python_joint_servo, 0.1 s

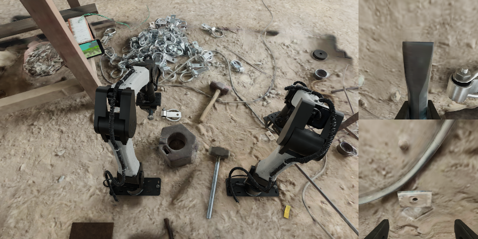R joints -29 93 57 -58 0 37, 221 -352 41, -5 2 -100, -91 -41 4, 75. L joints -8 103 77 -65 0 -8, 319 185 71, -1 0 -100, 0 -100 0, 20. Camera -179 47 816, 52 1 -86, 1 -100 -1
right.servo_j([-0.502, 1.618, 0.995, -1.007, 0.004, 0.646])
right.gripper.move(0.075)
left.servo_j([-0.141, 1.797, 1.344, -1.131, -0.002, -0.136])
left.gripper.move(0.020)

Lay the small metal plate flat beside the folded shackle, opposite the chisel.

right.servo_j([-0.491, 1.620, 0.948, -0.918, 0.015, 0.640])
left.servo_j([-0.139, 1.813, 1.287, -1.050, 0.003, -0.142])
left.gripper.move(0.000)
